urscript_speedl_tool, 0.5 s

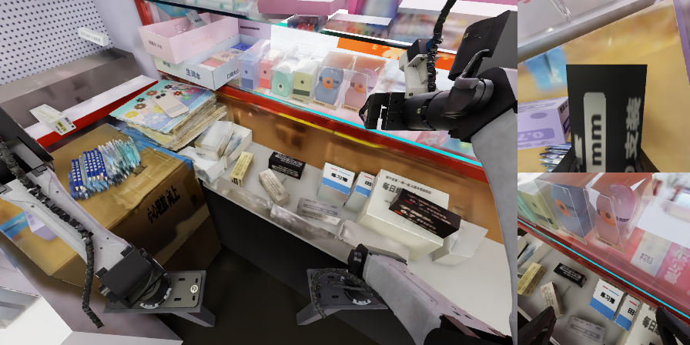R 273 249 380, -1 57 82, 100 0 2, 93. L -618 401 343, -23 96 -14, -63 -3 77, 38. Camera 624, 1 76 65, 100 -1 0

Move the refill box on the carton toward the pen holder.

speedl(in_tool([0.000, 0.000, 0.000, 0.00, 0.00, 0.00]), a=5) # right
rq_move(0) # right
speedl(in_tool([0.004, 0.003, 0.114, 0.09, -0.01, 0.03]), a=5) # left
rq_move(186) # left
